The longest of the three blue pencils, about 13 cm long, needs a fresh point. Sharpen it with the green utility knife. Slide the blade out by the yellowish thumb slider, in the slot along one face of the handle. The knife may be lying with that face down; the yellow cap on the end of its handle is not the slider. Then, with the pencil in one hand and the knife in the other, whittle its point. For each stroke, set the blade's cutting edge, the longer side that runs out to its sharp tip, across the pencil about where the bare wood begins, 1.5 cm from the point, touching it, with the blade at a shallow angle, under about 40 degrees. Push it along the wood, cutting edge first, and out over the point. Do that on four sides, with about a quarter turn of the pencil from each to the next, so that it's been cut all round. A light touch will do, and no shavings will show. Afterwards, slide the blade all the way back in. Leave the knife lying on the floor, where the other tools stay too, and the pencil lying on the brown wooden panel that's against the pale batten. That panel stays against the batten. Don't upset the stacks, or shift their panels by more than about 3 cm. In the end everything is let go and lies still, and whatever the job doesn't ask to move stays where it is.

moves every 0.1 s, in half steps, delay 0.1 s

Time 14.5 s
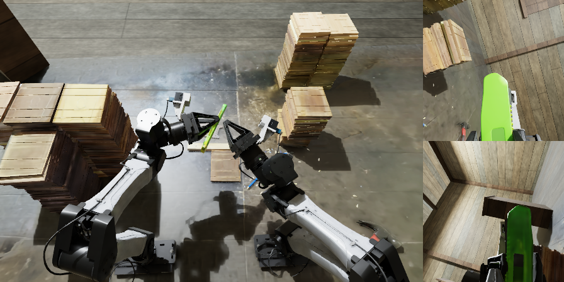C558 R510633352440473575490596527000 L506638356594499533508404473030

R507550498488498493500 L488498519498488499490
R496546502488498493500 L490498515500490500490
R496544505488500493500 L491498511500494500490
R498540506489500494500 L495498506
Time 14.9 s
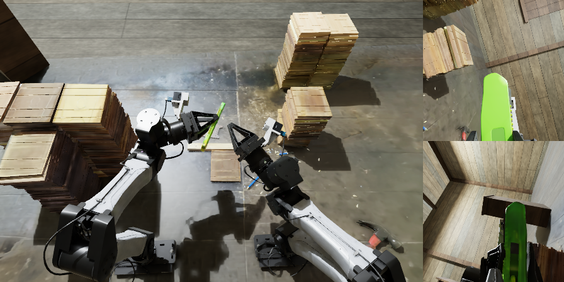C558 R513635351440474575491596526000 L505638358593499536509404474030

R501538506489500494500 L498498503
R499534504491500495500
R500522503494500495500
R500510503
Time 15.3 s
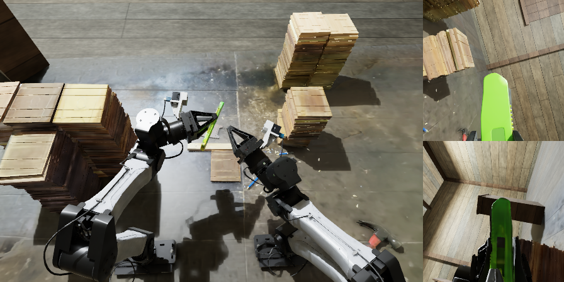C558 R513639351438478576493597522000 L504638359593499538509404475030

hold
hold
R502496501
R502496501
hold
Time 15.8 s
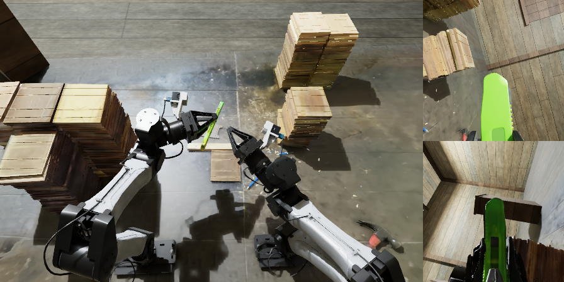C558 R513640351438480576494598521000 L504638359593499538509404475030

hold
L501496498
L500496500
L500496500
L500496500
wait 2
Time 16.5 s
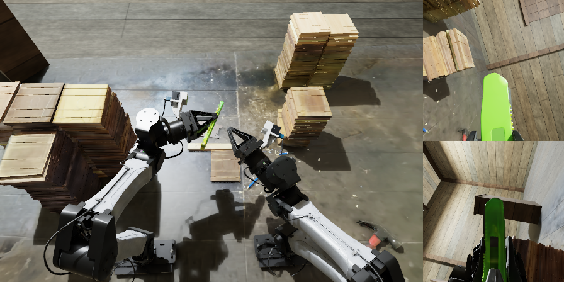C558 R513640351438480576494598521000 L504638359593499538509404475030

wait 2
R500496500
hold
R487500485
R475502467500502500500
R462504458
R464508462499508502500
R474514487497512500500
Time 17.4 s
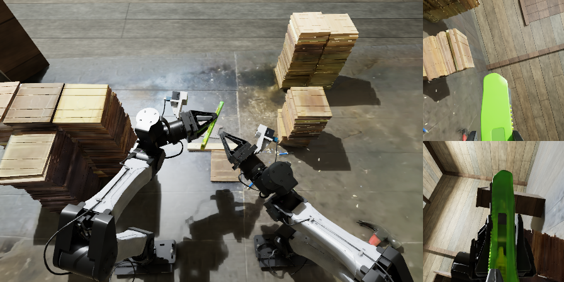C558 R507639345435478573492597522000 L504638359593499538509404475030

R482514506496514499500
R489506517499514502500
R488496519500512503500
R481480511503508505500
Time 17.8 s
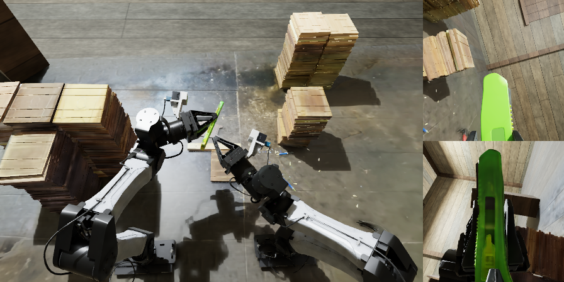C558 R502643345436483575496598519000 L504638359593499538509404475030

R480468510507506508500
R477468507508504509500
R476470504507502508500 L504502495
R481470498507500508500 L510504490
